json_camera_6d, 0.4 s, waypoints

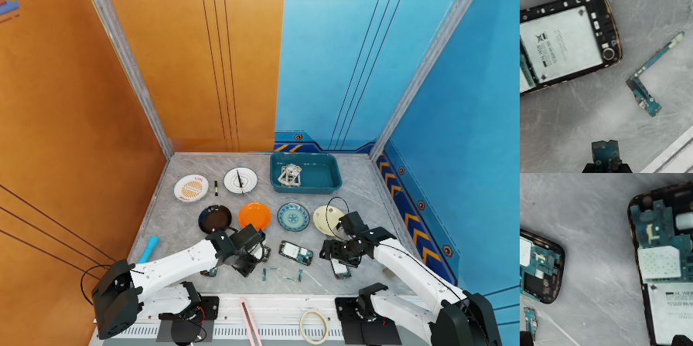R 267 319 801, -31 55 78, 94 32 15, 79. L -39 331 765, 28 56 78, 74 39 -55, 14. Camera 874, 0 -65 -76
{"right": {"position": [0.267, 0.319, 0.801], "rotation": [0.165, -0.773, 0.612, 0.936, 0.319, 0.151], "gripper": 0.079}, "left": {"position": [-0.039, 0.331, 0.765], "rotation": [0.617, -0.725, 0.306, 0.736, 0.395, -0.550], "gripper": 0.014}}

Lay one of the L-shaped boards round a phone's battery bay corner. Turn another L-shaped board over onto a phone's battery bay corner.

{"right": {"position": [0.211, 0.270, 0.822], "rotation": [0.344, -0.723, 0.599, 0.715, 0.615, 0.332], "gripper": 0.079}, "left": {"position": [-0.013, 0.291, 0.756], "rotation": [0.575, -0.817, -0.030, 0.543, 0.409, -0.734], "gripper": 0.008}}
